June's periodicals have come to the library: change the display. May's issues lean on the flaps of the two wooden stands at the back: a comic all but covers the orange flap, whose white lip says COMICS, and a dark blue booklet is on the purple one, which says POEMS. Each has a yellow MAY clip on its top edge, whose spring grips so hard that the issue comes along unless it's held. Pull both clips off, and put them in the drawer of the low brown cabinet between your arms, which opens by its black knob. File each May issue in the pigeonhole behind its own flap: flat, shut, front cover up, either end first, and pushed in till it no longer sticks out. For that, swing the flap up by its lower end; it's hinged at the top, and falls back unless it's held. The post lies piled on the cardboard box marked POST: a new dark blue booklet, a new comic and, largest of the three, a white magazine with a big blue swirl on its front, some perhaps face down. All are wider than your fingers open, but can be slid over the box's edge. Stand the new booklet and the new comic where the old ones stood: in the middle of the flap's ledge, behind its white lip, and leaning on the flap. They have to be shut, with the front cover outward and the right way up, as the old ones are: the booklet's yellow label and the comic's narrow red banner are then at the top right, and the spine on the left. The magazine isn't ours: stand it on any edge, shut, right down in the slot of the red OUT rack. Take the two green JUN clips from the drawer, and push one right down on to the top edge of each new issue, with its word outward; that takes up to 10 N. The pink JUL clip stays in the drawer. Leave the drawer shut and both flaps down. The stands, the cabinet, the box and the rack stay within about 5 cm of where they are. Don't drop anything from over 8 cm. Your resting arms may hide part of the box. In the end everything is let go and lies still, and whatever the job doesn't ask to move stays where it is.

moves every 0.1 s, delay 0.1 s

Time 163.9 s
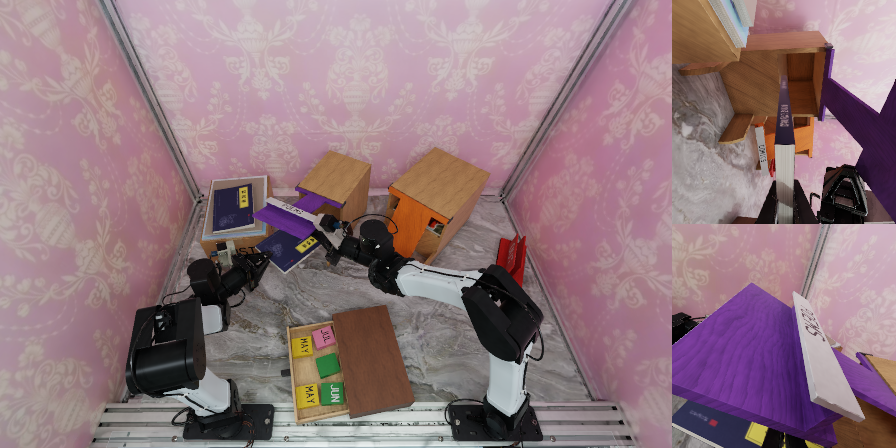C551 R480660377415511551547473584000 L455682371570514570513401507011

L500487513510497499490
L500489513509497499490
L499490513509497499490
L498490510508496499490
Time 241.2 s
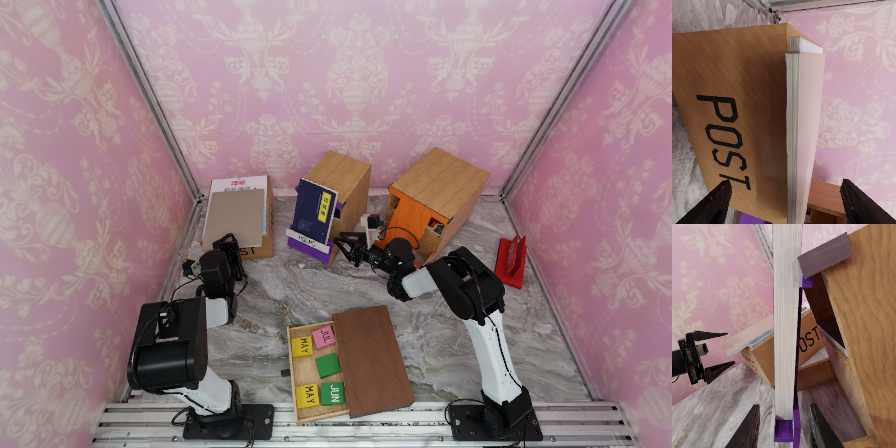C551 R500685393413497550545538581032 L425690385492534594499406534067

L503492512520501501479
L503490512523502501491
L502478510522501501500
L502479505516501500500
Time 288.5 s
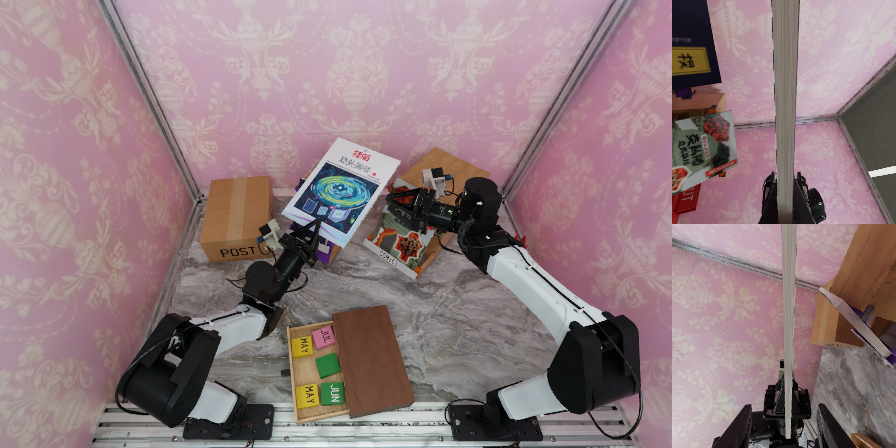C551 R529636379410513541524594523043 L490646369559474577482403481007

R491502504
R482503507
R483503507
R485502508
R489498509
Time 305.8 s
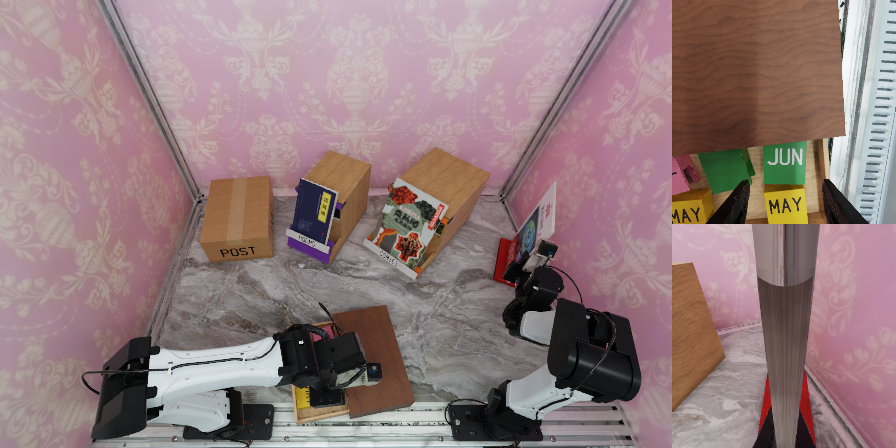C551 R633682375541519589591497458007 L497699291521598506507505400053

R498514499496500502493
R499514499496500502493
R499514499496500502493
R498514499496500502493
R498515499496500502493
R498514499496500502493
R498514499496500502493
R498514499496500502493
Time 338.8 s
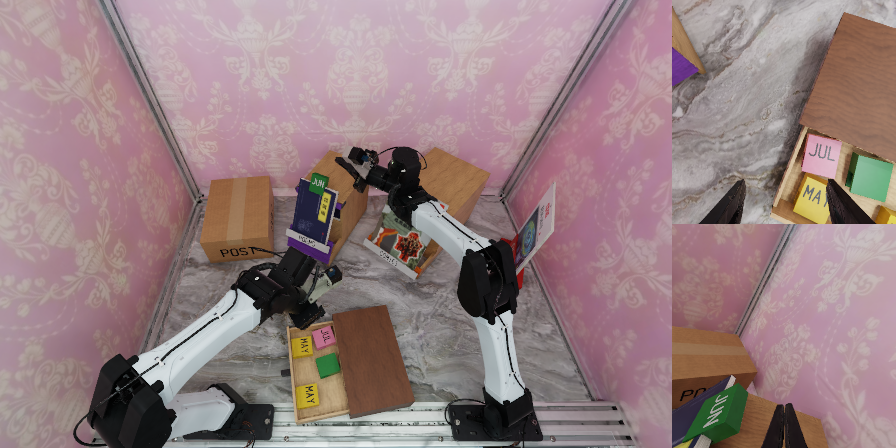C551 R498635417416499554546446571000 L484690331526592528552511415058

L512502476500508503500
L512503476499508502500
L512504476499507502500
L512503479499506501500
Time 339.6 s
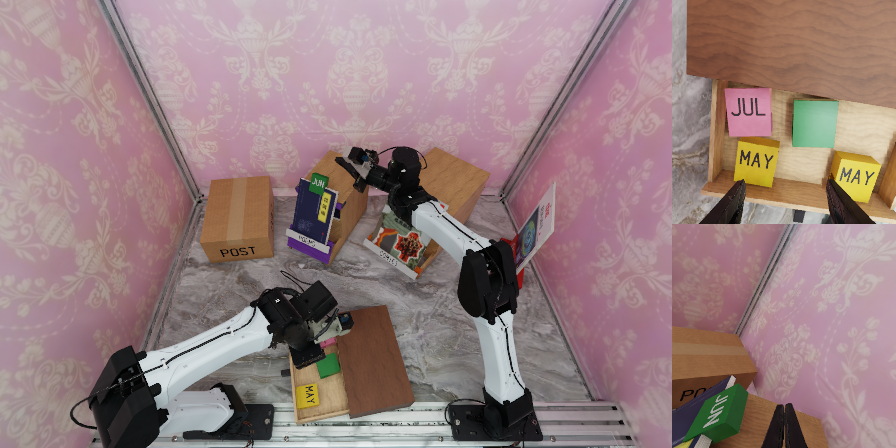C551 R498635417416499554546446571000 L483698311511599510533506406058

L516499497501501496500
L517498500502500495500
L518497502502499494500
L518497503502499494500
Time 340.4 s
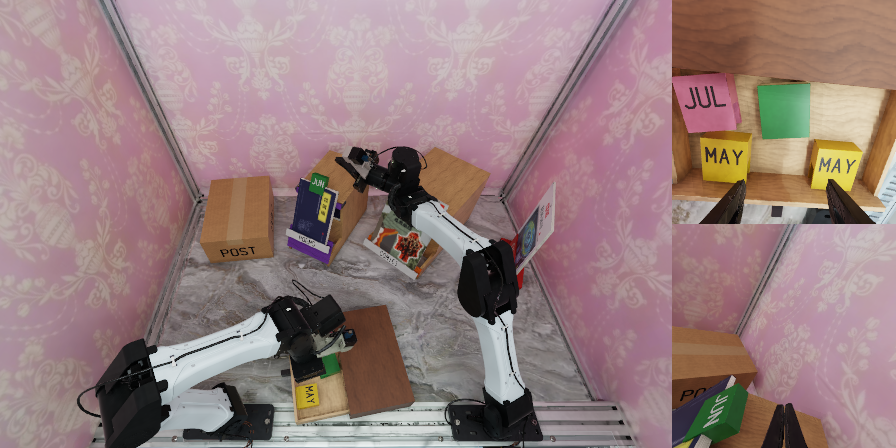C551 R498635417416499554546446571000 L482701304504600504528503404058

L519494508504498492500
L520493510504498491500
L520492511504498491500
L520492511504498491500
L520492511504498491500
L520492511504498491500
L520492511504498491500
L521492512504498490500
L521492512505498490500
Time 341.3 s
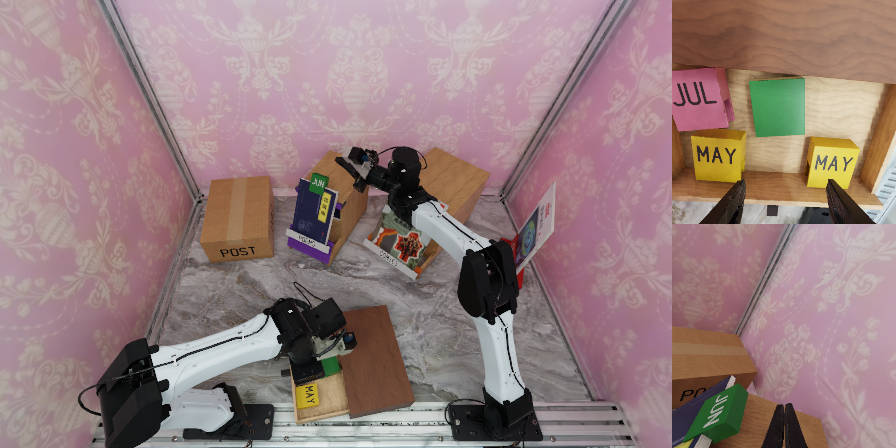C551 R498635417416499554546446571000 L482702303503600503527502404058

L521492512505498490500
L521492512505498490500
L521492512505498490500
L521492512505498490500
L520492511504498491500
L519492511504498491500
L519492511504498491500
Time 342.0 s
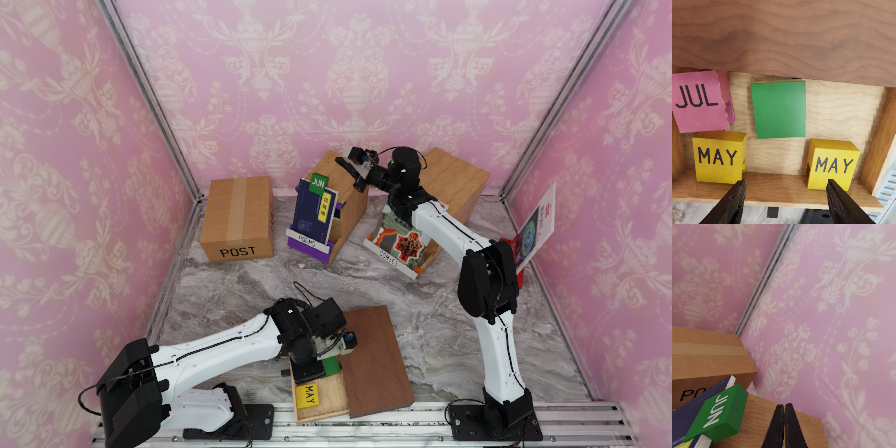C551 R498635417416499554546446571000 L482701303504600504528503404058

L519492511504498491500
L519492511504498491500
L519492511505498491500
L519492511505498491500
L519492511505498491500
L519492511504499491500
L519492511504499491500
L519492511504499491500
L518492511505499492500
L518492511505499492500
L518492511505499492500
L519492510504499491500
L519492510504499491500
L519492510504499491500
L518492511504499491500
L518501510504498491500
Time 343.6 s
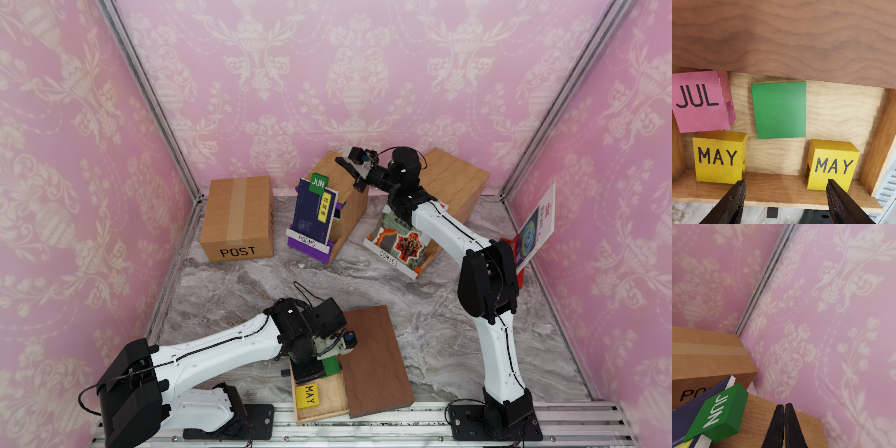C551 R498635417416499554546446571000 L483701304504600504528503404058

L517509509504497492500
L517519508503497493500
L517524508503497493500
L520523509503498493500
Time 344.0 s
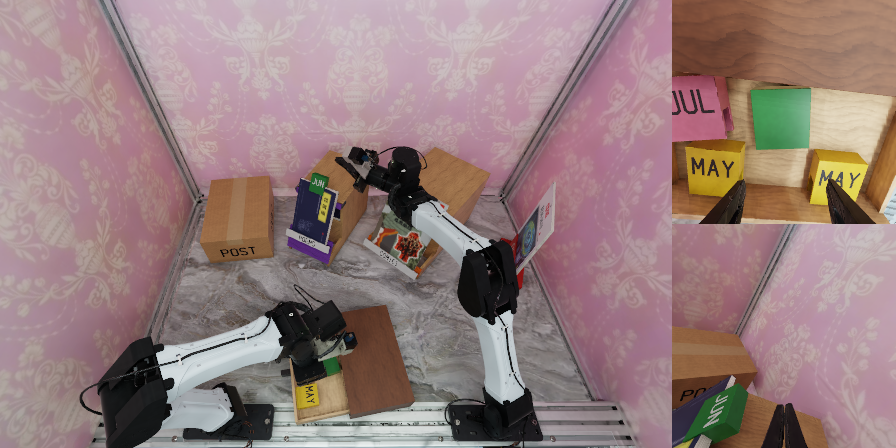C551 R498635417416499554546446571000 L483707304505600504530503405058

L521520510504499492500
L523513511504499492500
L521508510504499492500
L517511508504499494500
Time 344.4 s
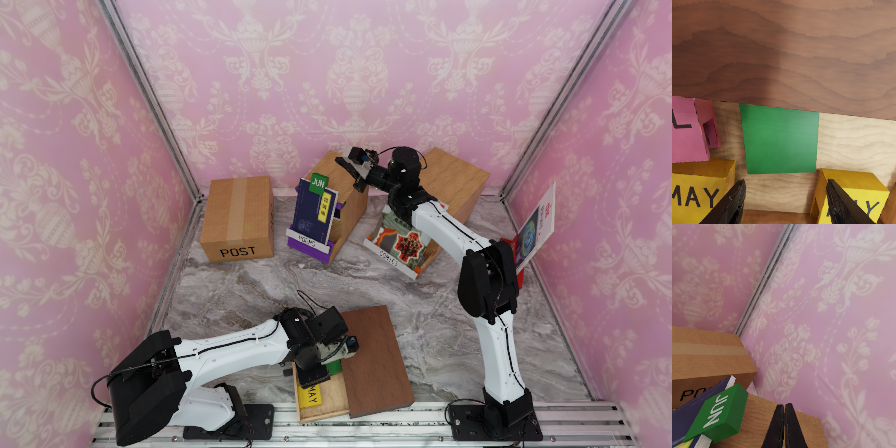C551 R498635417416499554546446571000 L486712304508600504530502405058

L513514508503499496500
L508514507503499498500
L503513506
L498515505503499502491
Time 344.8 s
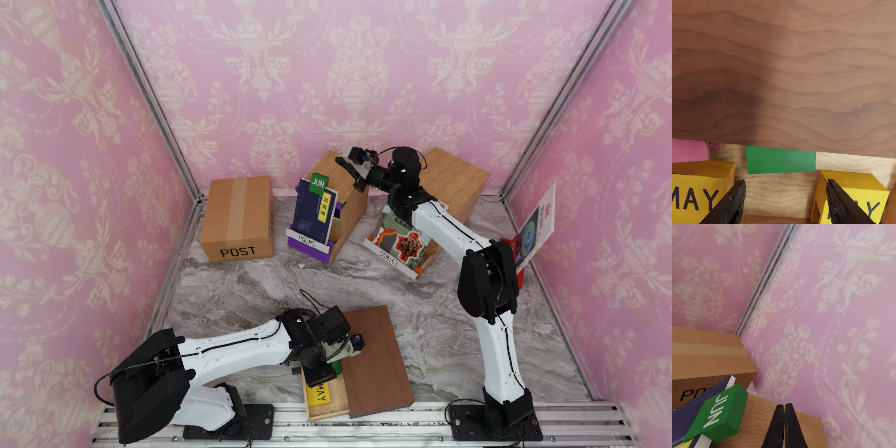C551 R498635417416499554546446571000 L490712305515599505530501405058

L496517505502499503491
L495517505503498504495
L493517507504498505500
L491517506504498506460
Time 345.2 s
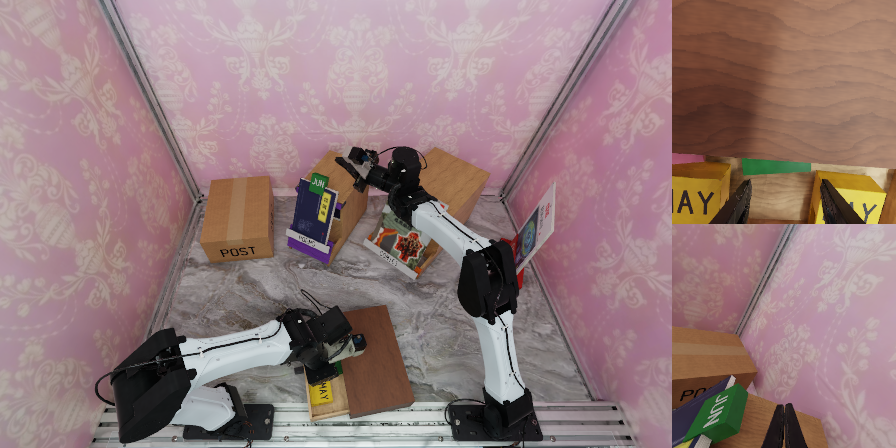C551 R498635417416499554546446571000 L492712305517598504530499405050

L489517506503498506460
L489516505503498506469
L502502507503499500489
L506499507503499498500
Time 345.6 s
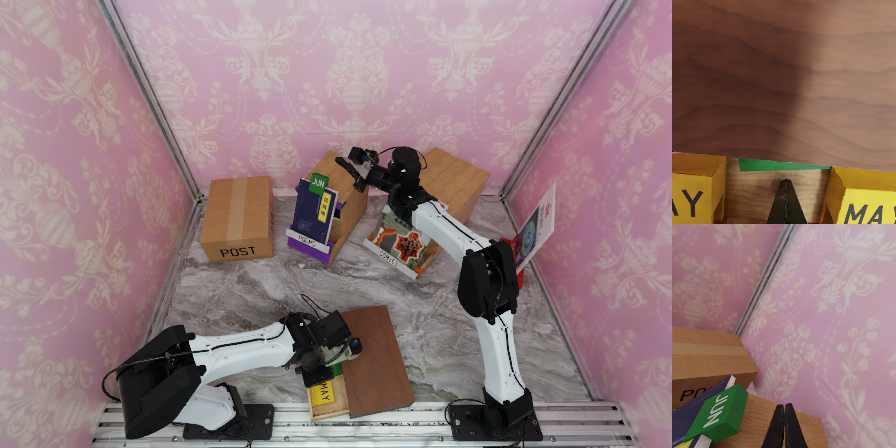C551 R498635417416499554546446571000 L488716304510599505530502405000

L506499507503499497500
L506499507503499497500
L504492507503499498500
L501484506503499497500
L499473506503499497500
L500463506503500496500
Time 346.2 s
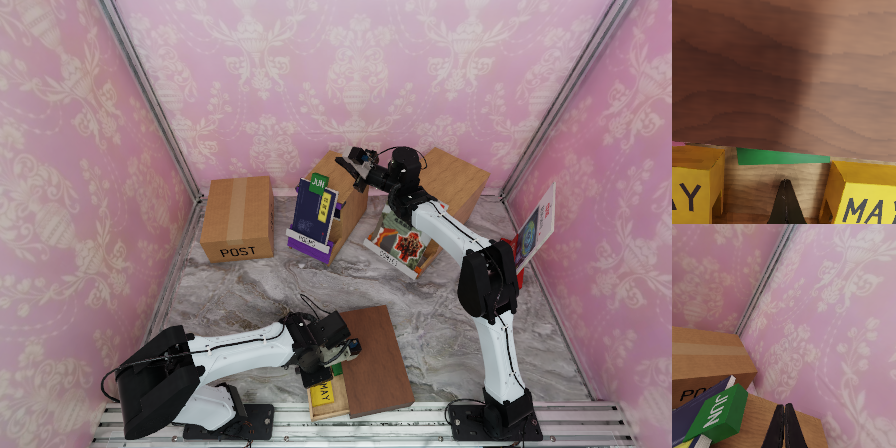C551 R498635417416499554546446571000 L486715303508600504531502405000

L500453506503500495500
L498449506503500496500
L498463504502500497500
L500478503
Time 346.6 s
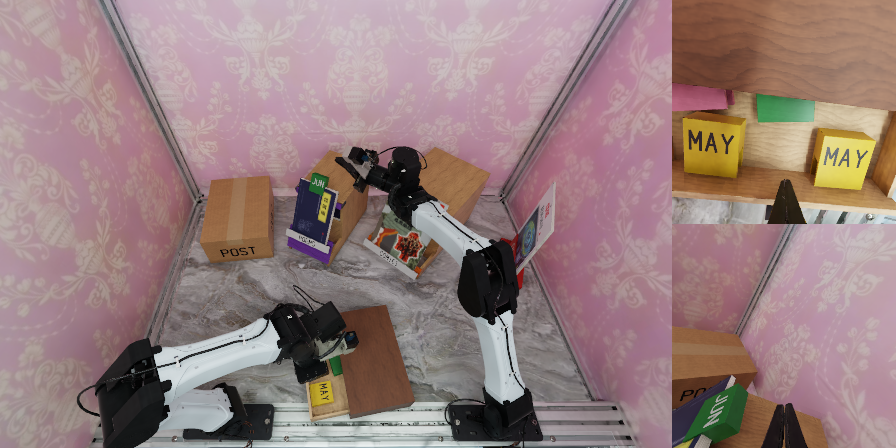C551 R498635417416499554546446571000 L485702304510599506531503405000

L501491503
L504493505502501497500
L508492507503501496500
L509492508503500495500
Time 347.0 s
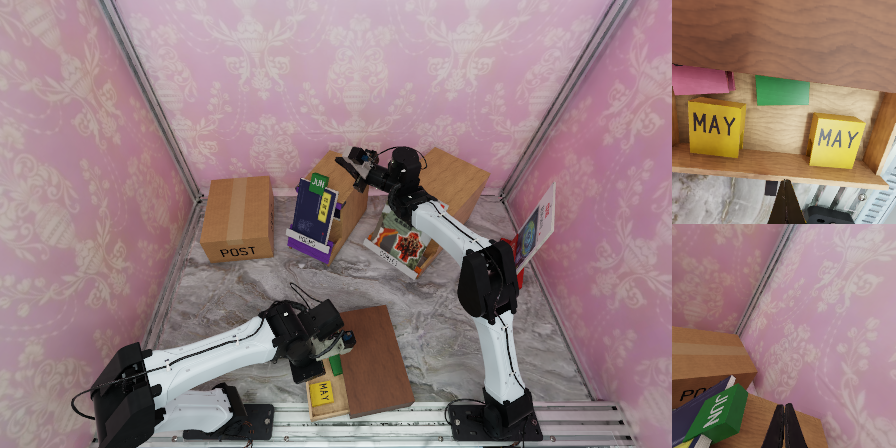C551 R498635417416499554546446571000 L482701303507600504531502405000

L510492509503500495500
L510492509504500494500
L511492509504500494500
L511492509504500494500
L511492509504500494500
L511492509504500494500
L511492509504500494500
L511492509504500494500
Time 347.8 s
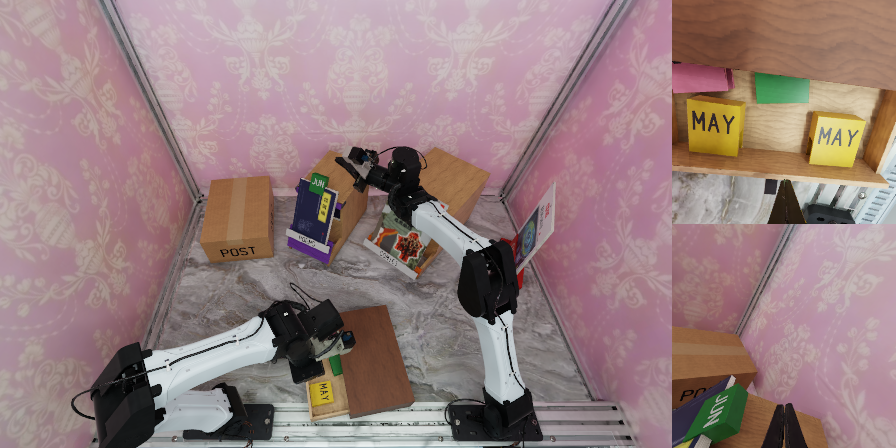C551 R498635417416499554546446571000 L482701303507600504531502405000

L509493508503500495500
L507494506502500496500
L504497503
L502499501
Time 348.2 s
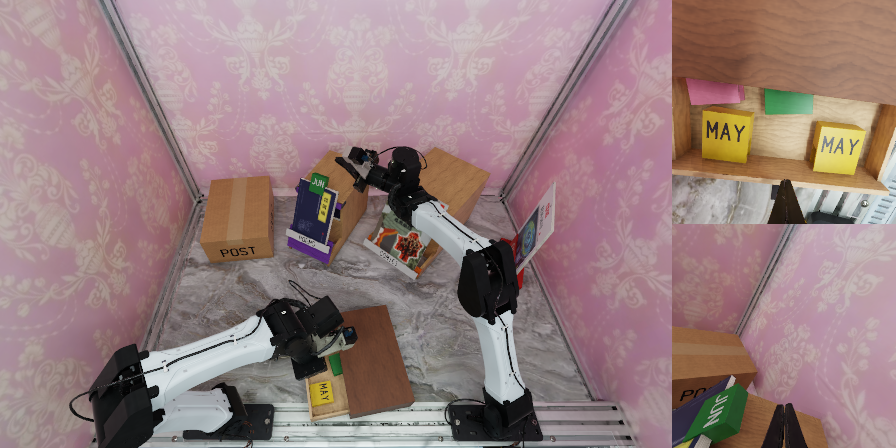C551 R498635417416499554546446571000 L484700305511599507531503405000

L502499500
L502499500
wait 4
L501510500
L501522500
L500533500
L498541498
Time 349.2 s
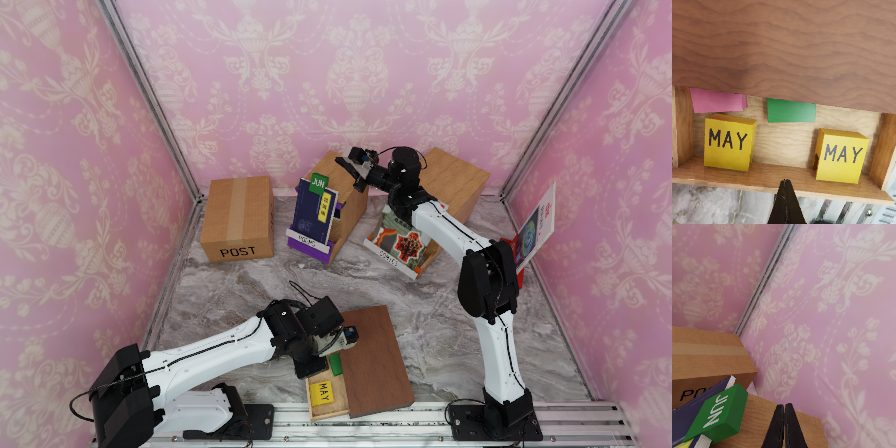C551 R498635417416499554546446571000 L485703305513599508531504405000

L497535499
L496528499
L491517499
L485512497500500502500
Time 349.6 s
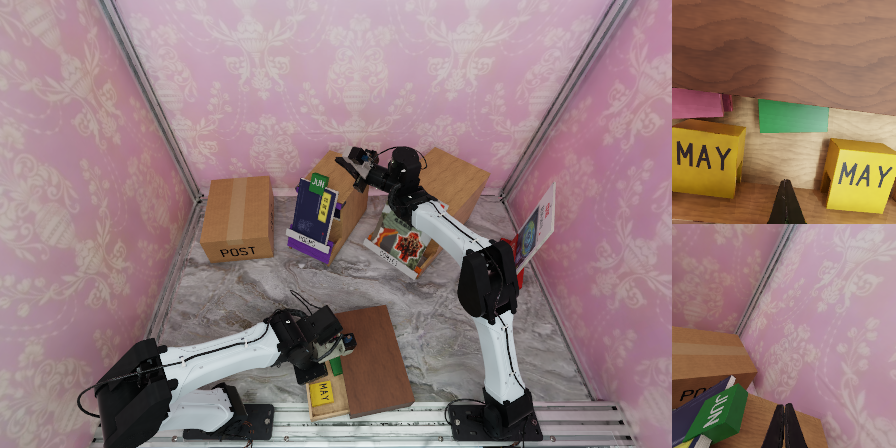C551 R498635417416499554546446571000 L484711305512599508531504405000

L479509495499501503500
L476508492498501504500
L471510490497500506500
L468512487496500508500
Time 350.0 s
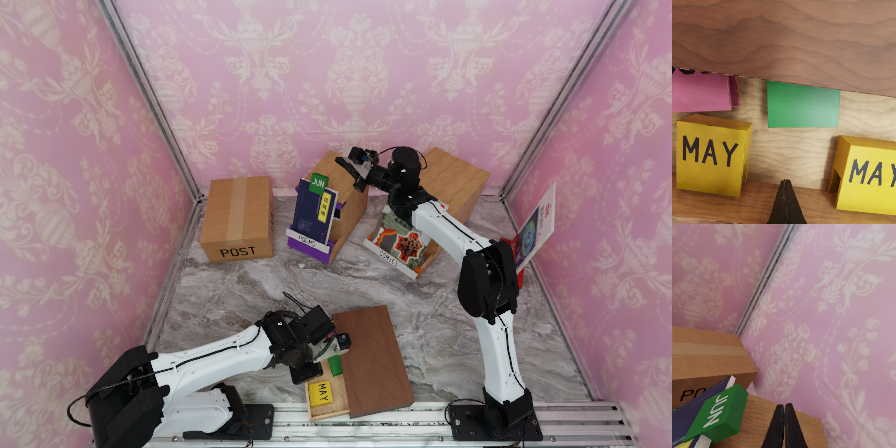C551 R498635417416499554546446571000 L482711306515598510532505405000

L465512485495501509500
L464513484494501510500
L469513485494501510500
L476512486494501509500
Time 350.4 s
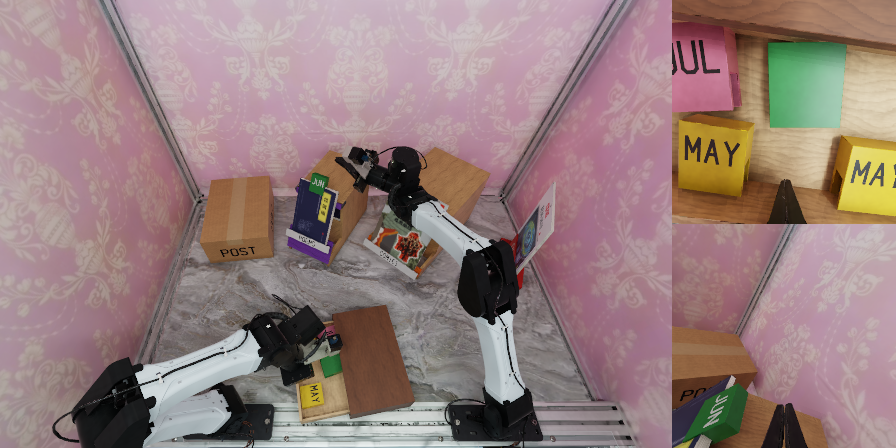C551 R498635417416499554546446571000 L476711305513599510532506405000

L487501489495501506500
L496491491496500504500
L503482494497500502514
L510477498498500501509
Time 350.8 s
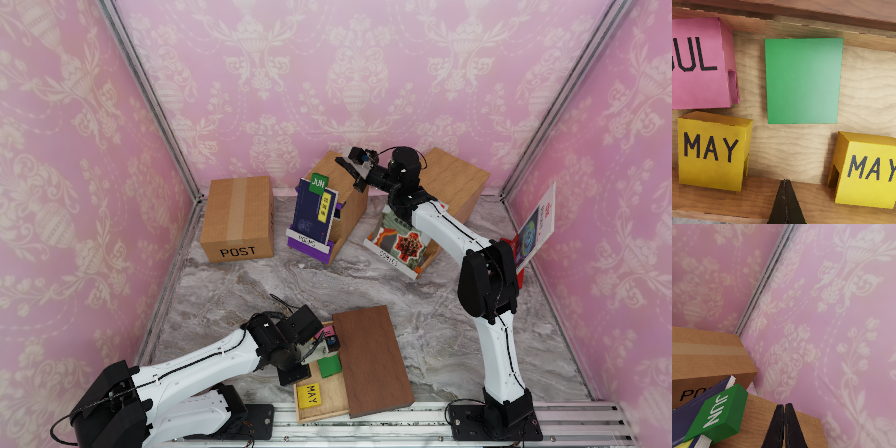C551 R498635417416499554546446571000 L476708305512599510531505405003

L515484499498500501540
L514494498497499503535
L511502496496499505521
L505504496496498504500
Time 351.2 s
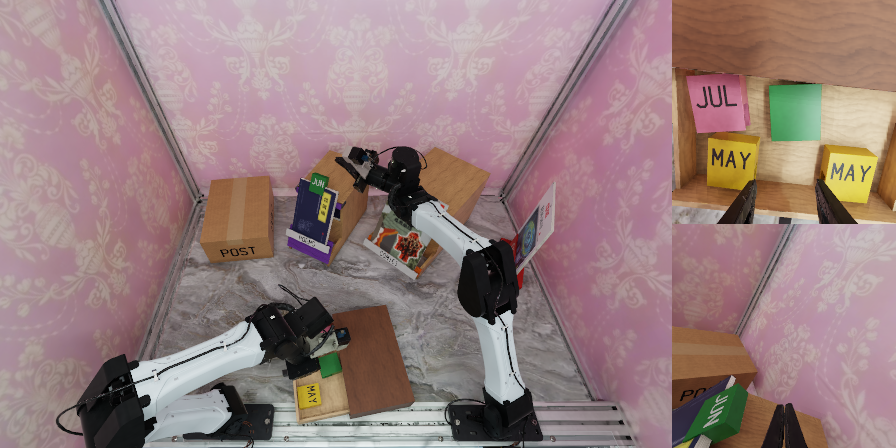C551 R498635417416499554546446571000 L483703306514598510529505404045

L504502497497498503511
L504502498498498503511
L506502498498499503506
L506502498498499503500
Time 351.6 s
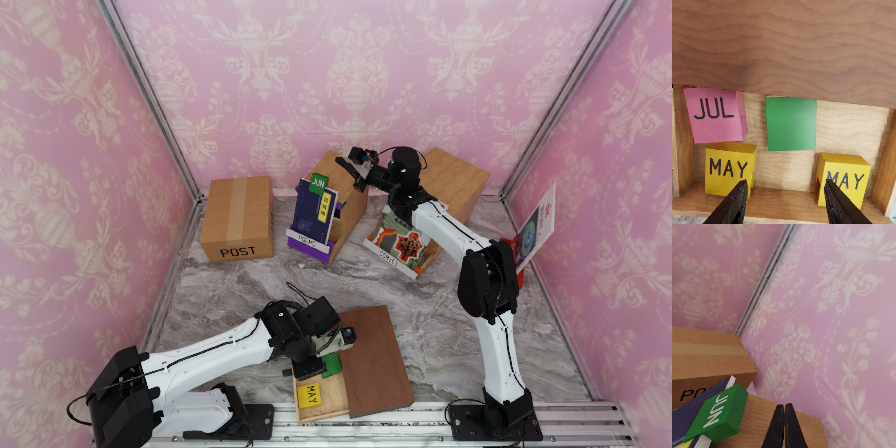C551 R498635417416499554546446571000 L485702306514599509529505404055

L506502498498499503500
L506502498498499503500
L504503498498498503500
L501504498498498503500
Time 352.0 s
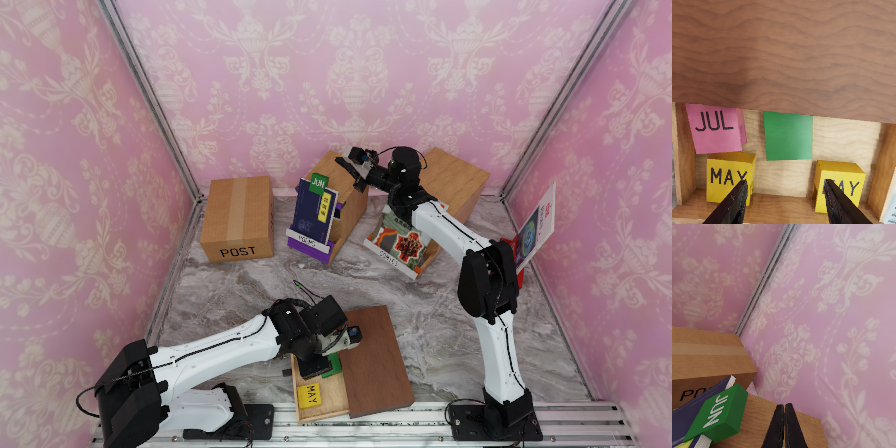C551 R498635417416499554546446571000 L488701307514599509529504404055

L498504497499498503500
L498504497499499503500
L498504497499499502500
L498504497498499502500
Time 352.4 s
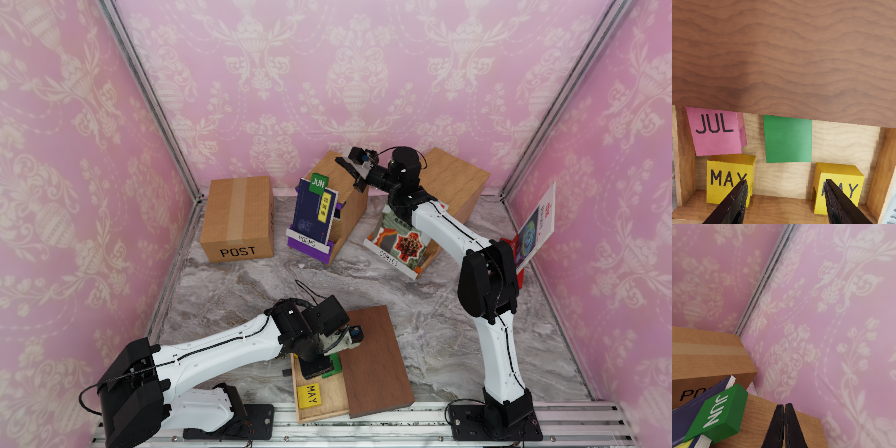C551 R498635417416499554546446571000 L488701307514599509529505404055

L498504497498499502500
L498504497498499502500
L497504498498499502500
L497504498499499502500
L497504498499499502500
L497504498499499502500
L497504497498499502500
L498504498498499502500
L497504498498499502500
L497504498499499502500
L497504498
L497504498
L497504498499499502500
L497504498
L498504497
L498504497
L498504497
L497504498
L497504498
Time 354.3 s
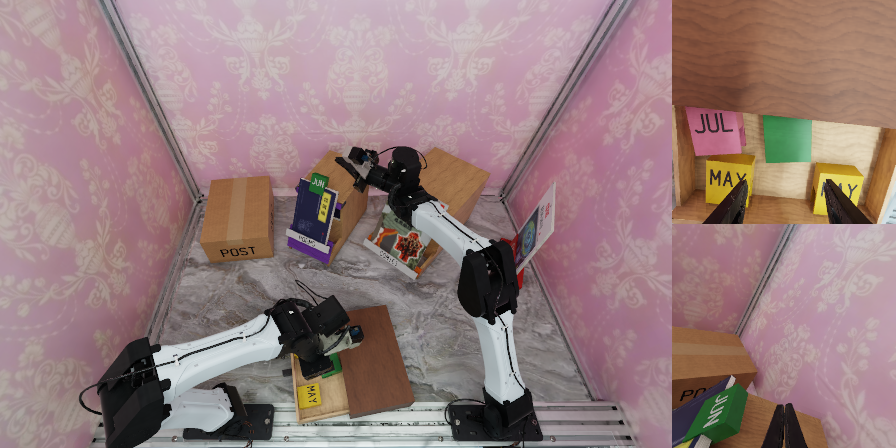C551 R498635417416499554546446571000 L488702307513599509530505405055

L497504498
L497504498
L497504498
L497504498
L498503498
L498503498
L498502498
L498502499
L497502498
L499512499499499501500
L501522499
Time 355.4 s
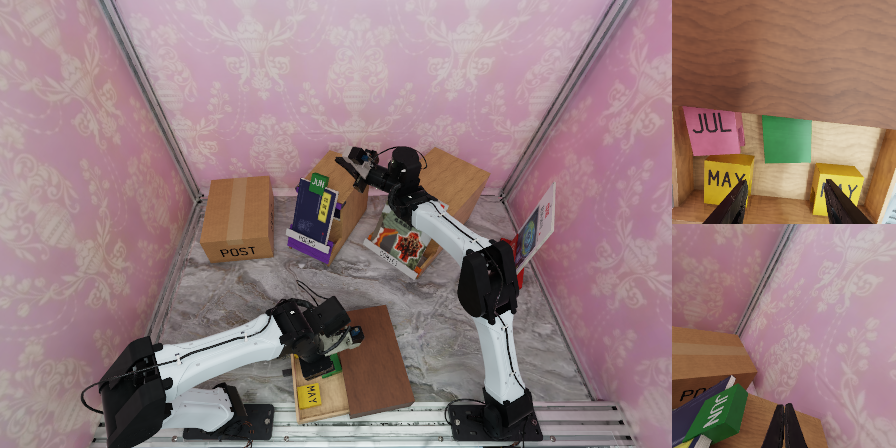C551 R498635417416499554546446571000 L488702306512599508530504405055

L503530499
L507530501
L509521503
L510514505502499497500
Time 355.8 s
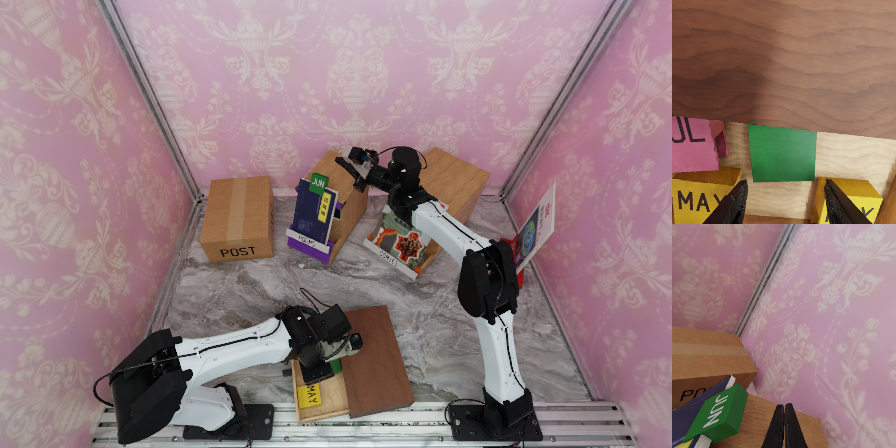C551 R498635417416499554546446571000 L488712305509599506530503405055

L509509505502499497500
L508509504502500498500
L505507502
L503505501
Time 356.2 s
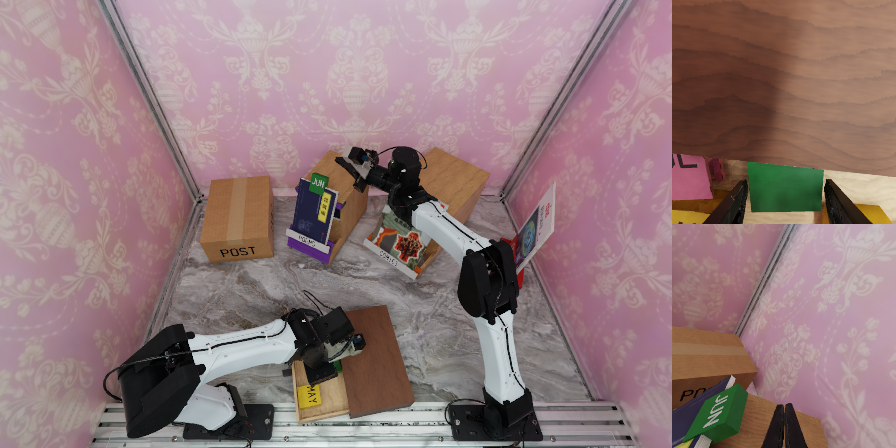C551 R498635417416499554546446571000 L490714306510599507531504405055

L501505501501500499494
L501506500500500499494
L500506500
L500504500
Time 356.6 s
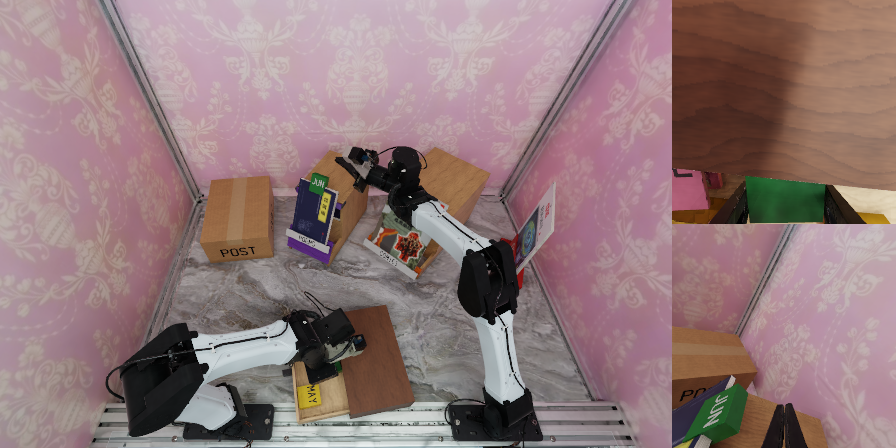C551 R498635417416499554546446571000 L490715306511599508531504405050

L500503500500500499460
L500502500500500499460
L500502500500500500460
L500502500500500499460
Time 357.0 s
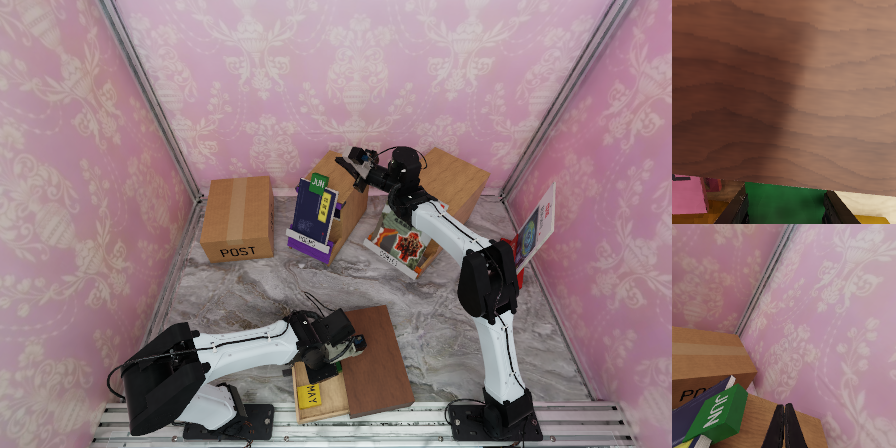C551 R498635417416499554546446571000 L490716306511599508531504405046

L500502500500500499460
L497495499
L495487499
L492476498
L491467499
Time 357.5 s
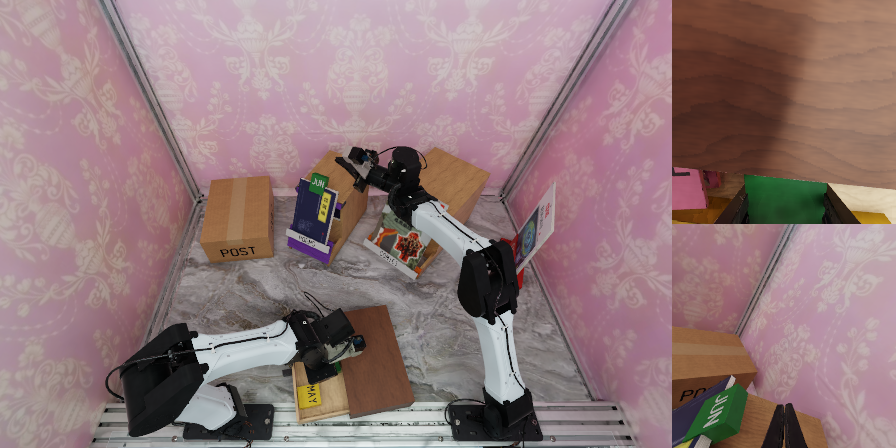C551 R498635417416499554546446571000 L489714306510599507531504405046

L492456499
L490451500
L490465499
L490480498
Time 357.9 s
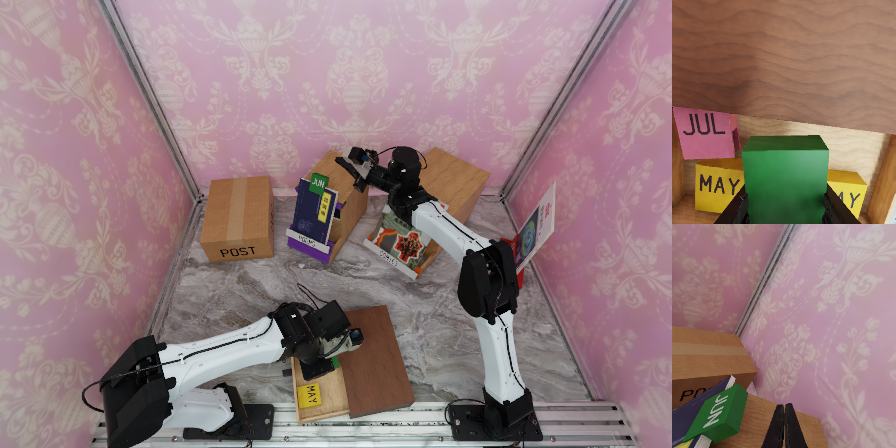C551 R498635417416499554546446571000 L488701306513599510532505405046

L491494497499501503490
L494496498
L498495500
L500495501
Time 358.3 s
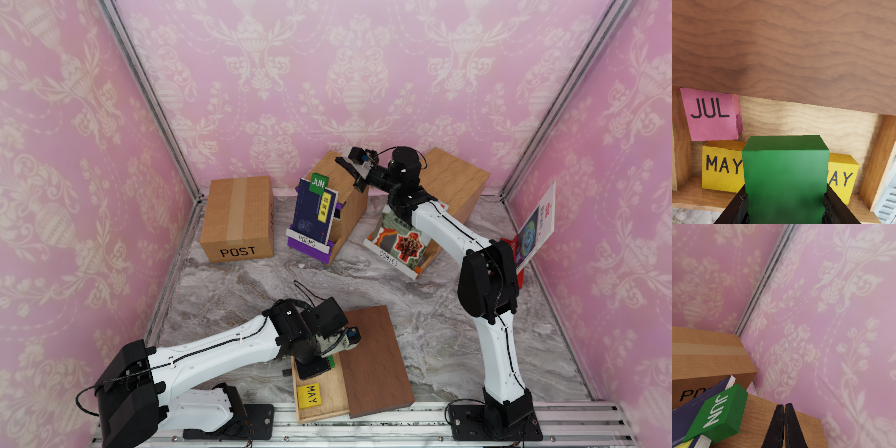C551 R498635417416499554546446571000 L486701305510599507532504405046

L501495502
L501495502
L501495502
L501495502
L501495502
L502495502
L502495502
L502495502
L502495502
L502495502
L502495502
L502495502
L501496502
L501496501
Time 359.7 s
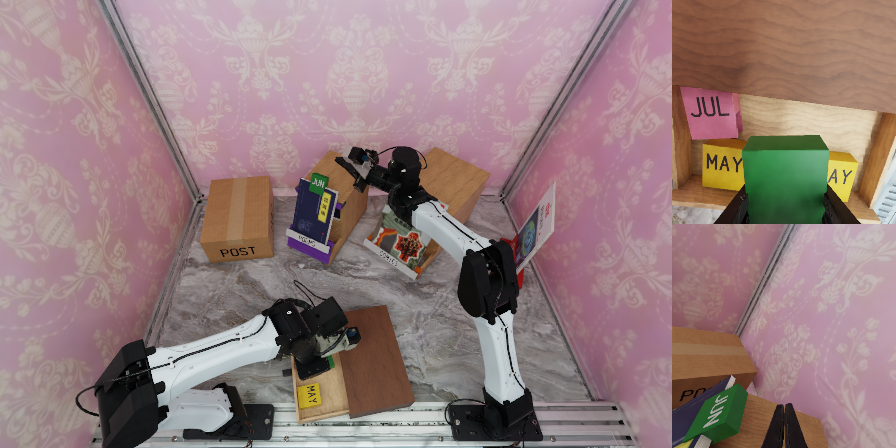C551 R498635417416499554546446571000 L486700305510599508531504405046

L501498501
L500498501
L501498501
L501498501
L501498501
R508500487497497503514 L506494503500500494490
R515501474494495505511 L512489505500501489490
R523501463491493506508 L517485507500501485490
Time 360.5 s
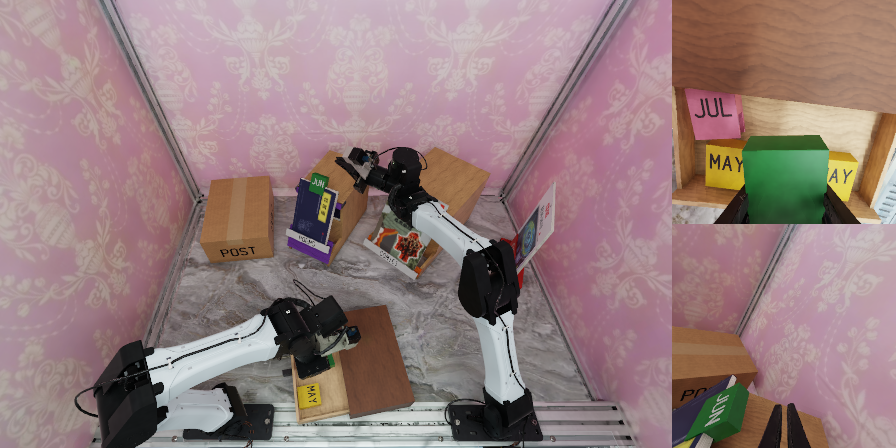C551 R499637415415500553545449573012 L486699306512599508531504405046

R519493470494494507500 L518487505500502486490
R519490468495493508511 L521486505500503485490
R519495465494492508511 L523485505499503484490
R521504460490491508506 L525481506500503482490
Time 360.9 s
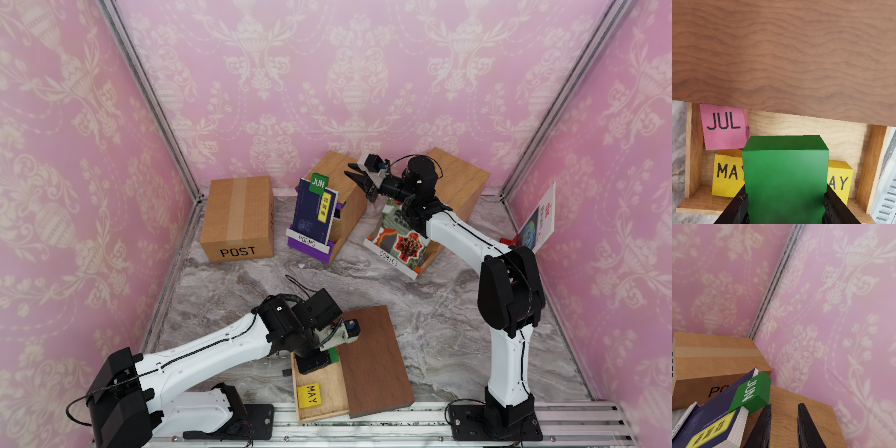C551 R506635405413498549545456578022 L489696308523597508531500405046

R517501469492493507500 L523483505500503484490
R517499468493493507511 L523482505500503483490
R518500465492493507511 L524481506500503482490
R522505459490492508506 L525479507500503480490
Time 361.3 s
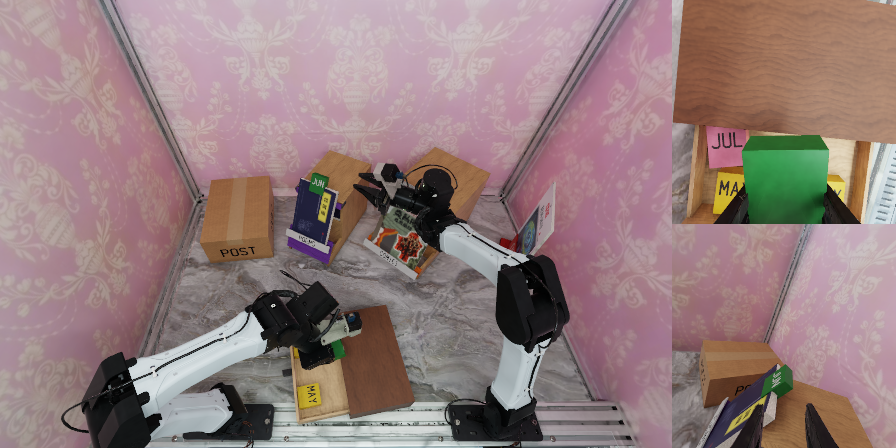C551 R512635395410496544543464583032 L494692309535593507531496405046

R518502468492493507500 L523482505501504483490
R517501468492493507511 L523481505501504483490
R518503465491492507511 L524480505500504482490
R521507459489492507506 L525478507500504480490
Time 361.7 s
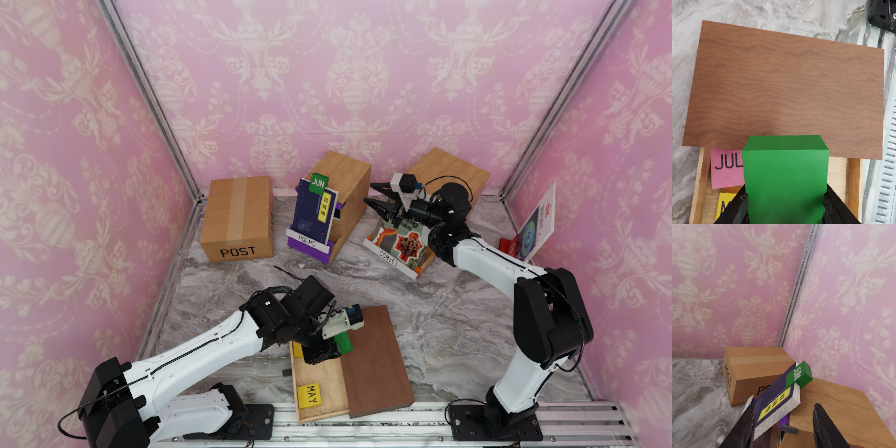C551 R519635385409493540540472587042 L498689311546588507529492405046

R517504468491493505500 L522480506501504482490
R516503467492493506511 L522479505501504482490
R517505465491493506511 L522478505501505481490
R521510459488492506506 L523477506501505480490
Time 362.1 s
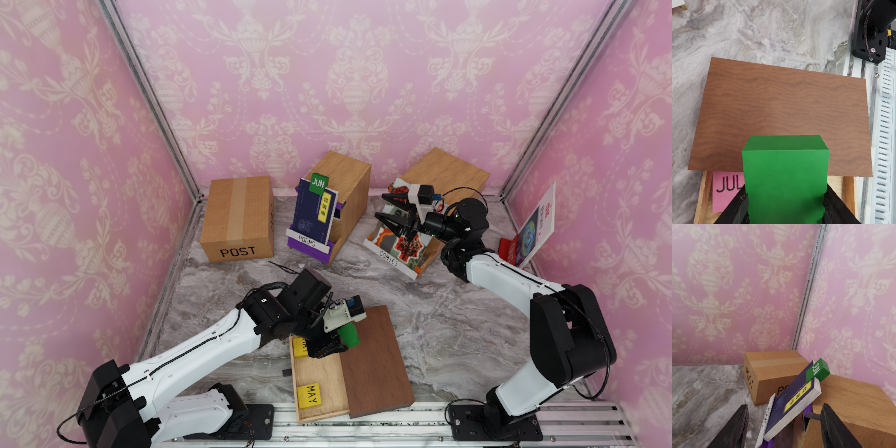C551 R525636374407490535536480591053 L502684313558581506526488404046

R516507468491493505500 L520480504501504482490
R516505467491493505512 L520480503501505482490
R516507464490493505512 L520480504500505481490
R520510459488493505506 L520479505500504480490
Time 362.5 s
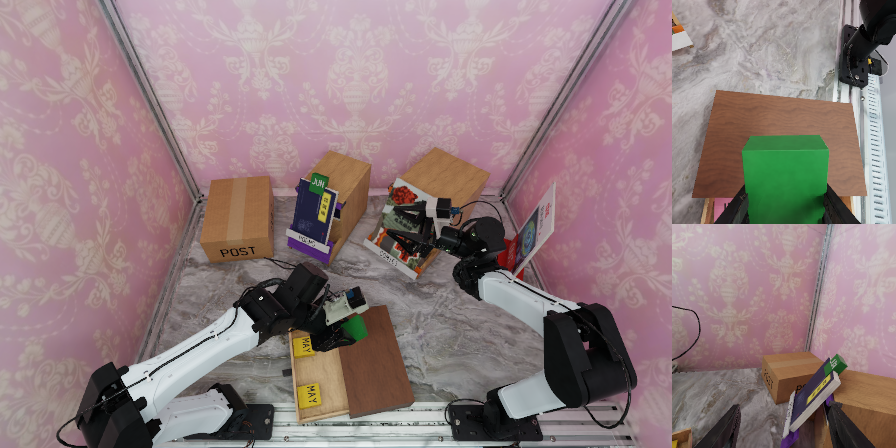C551 R531636364406488531533488594064 L507679316569572506523486404046

R515507467490494504500 L517482503500504483490
R514507467490493504500 L518481503499504483490
R514509465488493504500 L518479504499505482490
R517512459486493504500 L519477506499505480490
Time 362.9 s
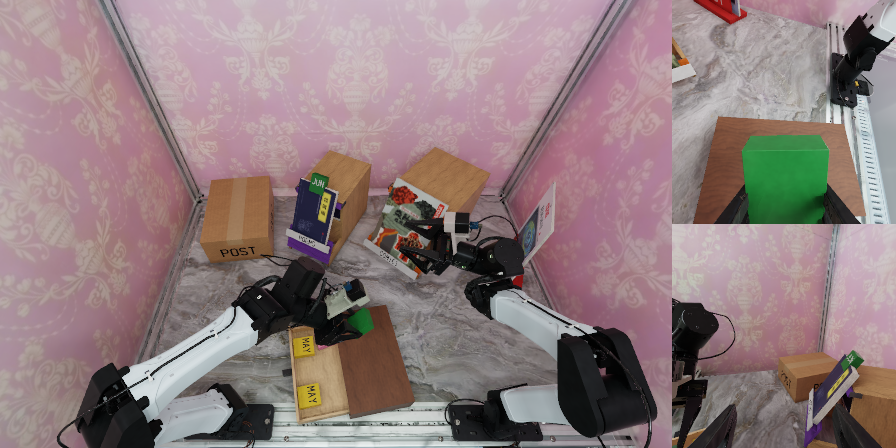C551 R537636353405485528529495596064 L511674318578562505519484403046

R513509467488494504500 L516483504499504484490
R510508466488493504500 L516483503499505484490
R509510464486493504500 L516481504499505483490
R510512458484493504500 L517479506498506481490
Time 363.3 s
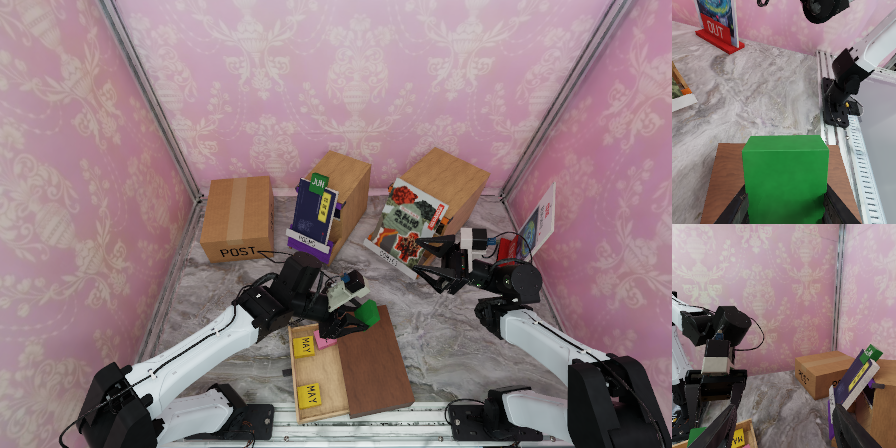C551 R541637342404483524524503597064 L514669320586551504515482403046

R508508466487494503500 L514483505498505484490
R490505476488495503500 L515477506499506481490
R475504485487495503500 L516470507500507478490
R475508492486497502500 L514474506500507481490
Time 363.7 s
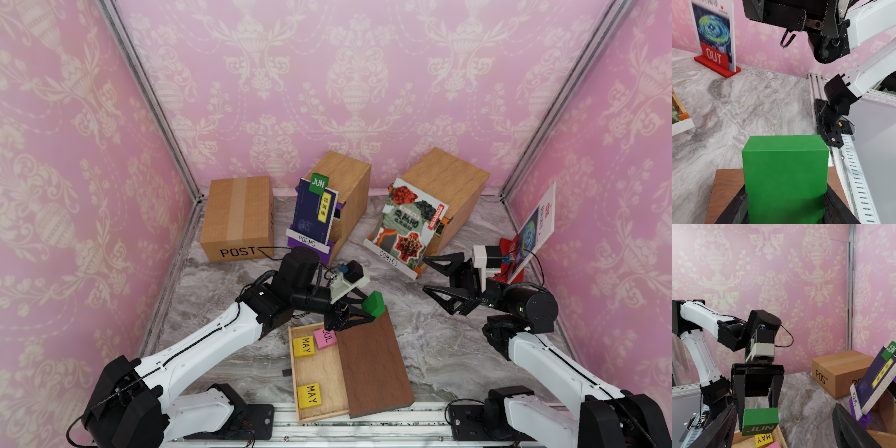C551 R540634329404480517516507598064 L518664323592538501510479403046

R486512505487501501500 L514471506501508480490
R496515515488504499500 L512470505501508480490
R499515515490504499500 L511470505501508480490
R499513512492503499500 L508473504501508482490
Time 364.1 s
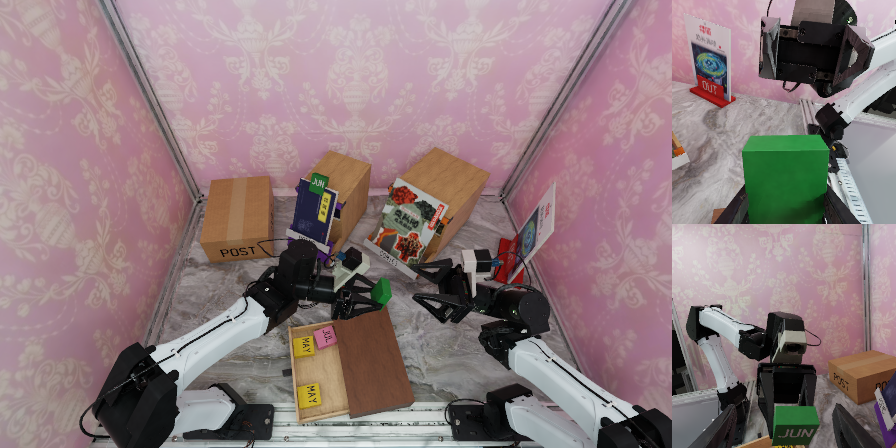C551 R536634328404479516514513598064 L522656326597522497502478402046

R499512510493503499500 L506476502502507485490
R499512509494503499500 L504479500502506487490
R499511509494502499500 L503482499502506489490
R500510508494502499500 L503486499502505491490
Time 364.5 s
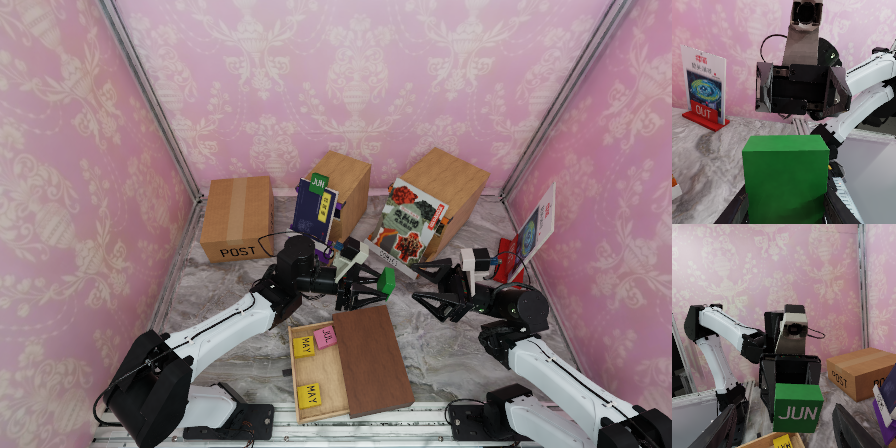C551 R536635329404480518515514598064 L524650328599511493496479402046

R500510508494502499500 L502489501501504492490
R499510507494502499500 L502489501501504492490
R499510507495501499500 L502488501502504492490
R499509507495501500500 L501491500502503494490
